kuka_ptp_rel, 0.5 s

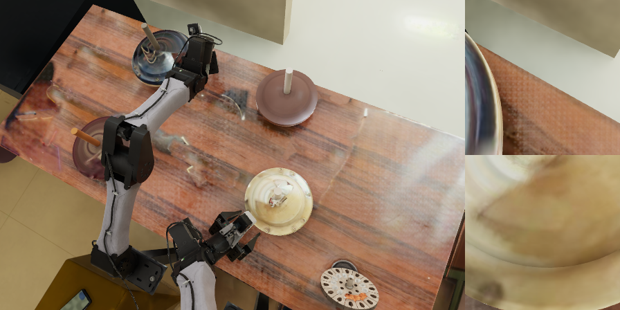R joints 58 94 36 -23 54 78, 241 -60 37, 72 -35 -60, -42 -91 1, 73. L joints 3 148 121 -15 -23 -20, 656 296 42, 66 42 -63, 53 -85 -1, 29. Camera 236 -127 851, 19 22 -96, 44 -89 -12

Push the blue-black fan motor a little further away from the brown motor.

R: GRIP(73.6)
L: PTP_REL {A1 2.88, A2 -2.59, A3 -4.94, A4 2.85, A5 -0.65, A6 2.00}
L: GRIP(30.1)
